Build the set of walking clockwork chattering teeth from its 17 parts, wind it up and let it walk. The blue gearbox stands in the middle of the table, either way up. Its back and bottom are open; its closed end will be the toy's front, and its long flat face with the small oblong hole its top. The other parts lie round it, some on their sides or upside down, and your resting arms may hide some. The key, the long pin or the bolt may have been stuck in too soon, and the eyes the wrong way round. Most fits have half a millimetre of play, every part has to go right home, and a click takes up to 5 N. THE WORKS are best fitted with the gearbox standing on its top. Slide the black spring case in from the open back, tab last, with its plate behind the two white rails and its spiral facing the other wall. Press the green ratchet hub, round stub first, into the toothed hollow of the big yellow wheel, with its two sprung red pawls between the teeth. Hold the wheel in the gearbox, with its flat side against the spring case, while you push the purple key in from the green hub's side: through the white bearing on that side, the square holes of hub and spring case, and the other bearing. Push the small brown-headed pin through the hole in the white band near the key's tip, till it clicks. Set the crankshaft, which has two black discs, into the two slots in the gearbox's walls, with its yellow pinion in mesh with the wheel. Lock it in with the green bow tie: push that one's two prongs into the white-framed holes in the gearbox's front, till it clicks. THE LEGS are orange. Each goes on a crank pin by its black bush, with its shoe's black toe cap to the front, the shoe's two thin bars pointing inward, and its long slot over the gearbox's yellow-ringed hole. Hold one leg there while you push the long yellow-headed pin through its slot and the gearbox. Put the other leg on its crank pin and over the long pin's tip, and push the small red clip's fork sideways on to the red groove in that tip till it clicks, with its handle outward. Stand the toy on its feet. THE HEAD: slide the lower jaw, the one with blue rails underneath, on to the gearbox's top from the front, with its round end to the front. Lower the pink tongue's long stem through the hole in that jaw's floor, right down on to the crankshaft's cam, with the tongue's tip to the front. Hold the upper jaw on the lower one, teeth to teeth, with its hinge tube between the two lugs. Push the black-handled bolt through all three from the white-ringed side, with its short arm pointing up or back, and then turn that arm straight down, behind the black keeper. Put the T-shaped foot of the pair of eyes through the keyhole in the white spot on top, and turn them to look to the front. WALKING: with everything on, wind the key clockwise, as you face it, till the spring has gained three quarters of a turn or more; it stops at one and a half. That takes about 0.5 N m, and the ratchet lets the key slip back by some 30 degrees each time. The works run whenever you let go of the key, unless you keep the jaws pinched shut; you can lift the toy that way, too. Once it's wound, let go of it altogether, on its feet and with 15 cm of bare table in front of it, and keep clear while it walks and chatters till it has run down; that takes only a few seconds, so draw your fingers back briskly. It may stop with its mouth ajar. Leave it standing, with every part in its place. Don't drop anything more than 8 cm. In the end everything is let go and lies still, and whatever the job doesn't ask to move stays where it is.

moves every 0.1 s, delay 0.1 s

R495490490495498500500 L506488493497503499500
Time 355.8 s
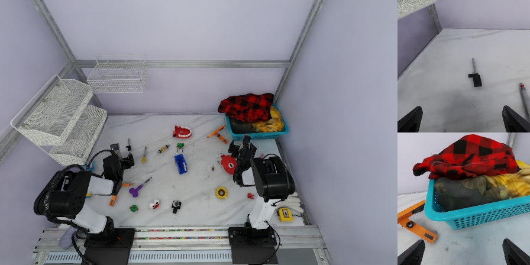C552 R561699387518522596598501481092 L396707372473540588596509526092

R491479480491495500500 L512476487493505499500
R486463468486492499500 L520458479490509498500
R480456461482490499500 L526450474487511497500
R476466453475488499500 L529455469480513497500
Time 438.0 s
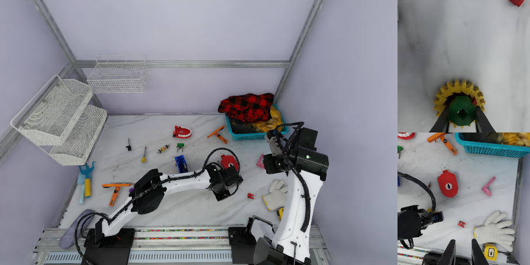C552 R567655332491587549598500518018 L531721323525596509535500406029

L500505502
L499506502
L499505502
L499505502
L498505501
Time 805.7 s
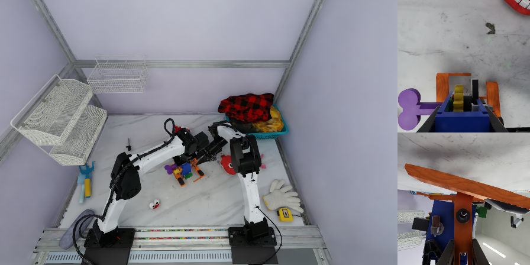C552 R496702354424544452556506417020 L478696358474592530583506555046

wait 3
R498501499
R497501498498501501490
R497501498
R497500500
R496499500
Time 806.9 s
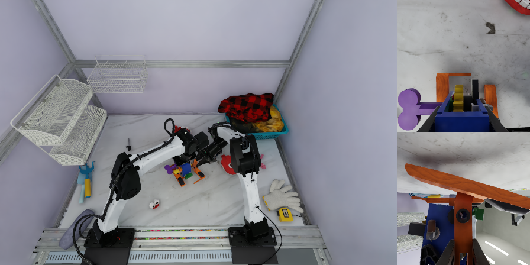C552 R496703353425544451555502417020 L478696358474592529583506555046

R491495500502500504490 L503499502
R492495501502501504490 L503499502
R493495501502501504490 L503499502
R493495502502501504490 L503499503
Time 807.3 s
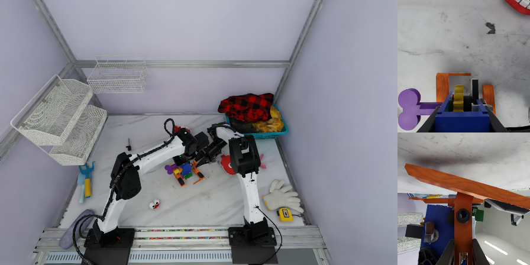C552 R495703352425544450556502417020 L478696358474592529583506555046

R493494502502501504490 L503499503
R493493503502501504490 L503499503
R493493502502501504490 L503499503
R494493502502501503490 L503500503
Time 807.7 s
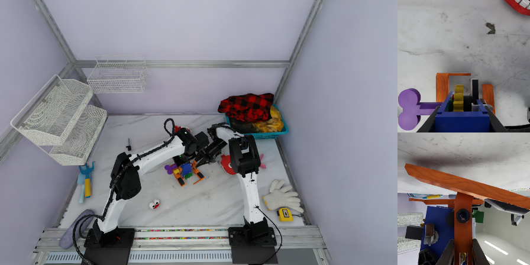C552 R495703352425543451556502417020 L478696358474592529583506555046

R495494501502500503490 L503501503
R496494500 L503502503
R497494500 L503502503
R497494500 L503501502
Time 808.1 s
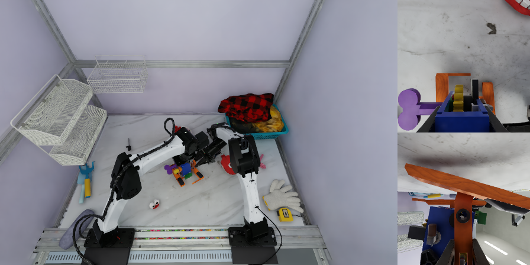C552 R495703353424543451555504417020 L478696358473592529583507555046

R498495500 L503501502
R498495500 L503500503
R498495500 L503500503
R498495500 L503500503
R498495500 L503500502
R498495500 L503500503
R498495500 L503500503
R498495500 L503500503
R498495500 L503500502
R499496500 L503500502
R499497500 L503500502
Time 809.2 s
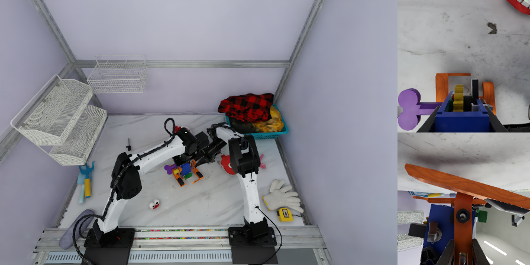C552 R494703353424543452555505417020 L478696357473592529583507555046

R499498499 L503500503
L502500502
R504504501 L496499497
R504504502 L496499497
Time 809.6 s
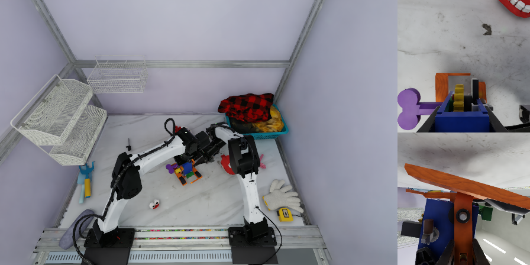C552 R493701353423541452555506417020 L480696359475592531583504556046

R504504501 L496500497
R502502500 L498499498500501500490
R499501499501499498490 L500499499500500499490
R498501498 L500499500
R496500497502499498490 L502498501501500498490
R494498496502498498490 L504498502502500497490
R493498496502498498490 L505498502502500497490
R494498496 L505498502502500497490
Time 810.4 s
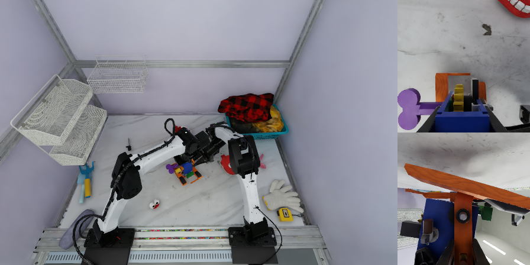C552 R493701352423542452556506417020 L480696359475592531583504556046

R494498496 L505498502502500497490
R495498496 L504498503502500496490
R495498497 L504498503502499496490
R495498496 L505498503502500496490
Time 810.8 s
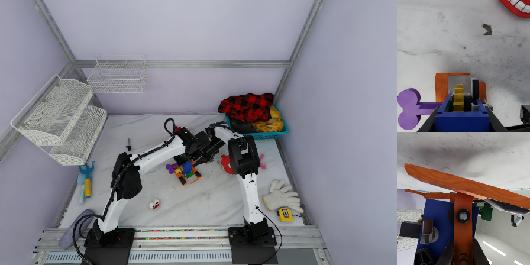C552 R492701352424543452556506417020 L480696359475592531582504556046

R495498497 L505498502502500497490
R496498497 L505498503502500497490
R496497497 L505497503502500496490
R496498497 L505497503502500496490
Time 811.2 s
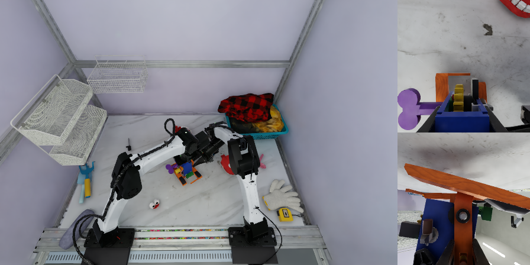C552 R492701352425545452556506418020 L479697359475592530582504557046

R496497497 L505497503502500496490
R497497496 L505497503502500497490
R498498497 L503497501501500498490
R499499498500499500490 L500497499500501499490
R501499499 L497498497499501501490
R501500499501499500490 L497498497
L497498497
L497498497
L497498497
L497498497
L497498497
L497498497
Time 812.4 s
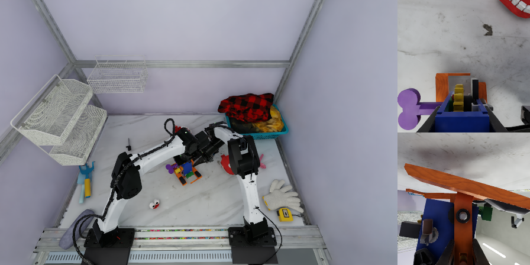C552 R492701353425545452556506418020 L479697359475592530582504557046

L497498497
L497498497
L498498498
L498499498
